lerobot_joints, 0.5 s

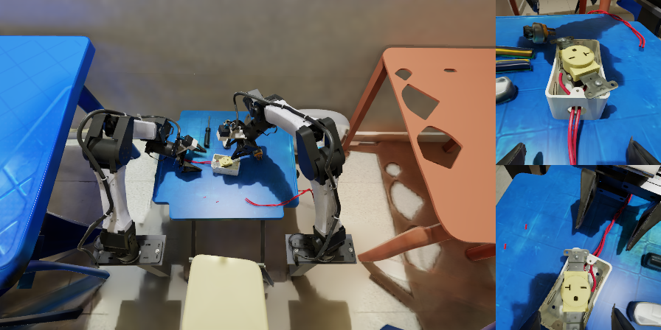R joints 28 121 95 -56 -43 -77, 329 -10 108, -22 66 -72, 95 31 -1, 52. L joints -8 127 72 -39 68 94, 334 108 34, -15 -91 -38, -99 16 2, 79. Camera -183 -48 906, 49 -2 -87, -1 -100 2
{"right_j1.pos": 27.7, "right_j2.pos": 121.4, "right_j3.pos": 95.3, "right_j4.pos": -56.2, "right_j5.pos": -42.8, "right_j6.pos": -77.1, "right_grip.pos": 57, "left_j1.pos": -7.8, "left_j2.pos": 127.4, "left_j3.pos": 71.6, "left_j4.pos": -39.3, "left_j5.pos": 67.8, "left_j6.pos": 93.9, "left_grip.pos": 86}

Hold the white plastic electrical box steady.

{"right_j1.pos": 27.7, "right_j2.pos": 121.4, "right_j3.pos": 95.4, "right_j4.pos": -56.3, "right_j5.pos": -42.8, "right_j6.pos": -77.1, "right_grip.pos": 56, "left_j1.pos": -11.8, "left_j2.pos": 127.2, "left_j3.pos": 68.1, "left_j4.pos": -26.8, "left_j5.pos": 67.6, "left_j6.pos": 84.0, "left_grip.pos": 87}
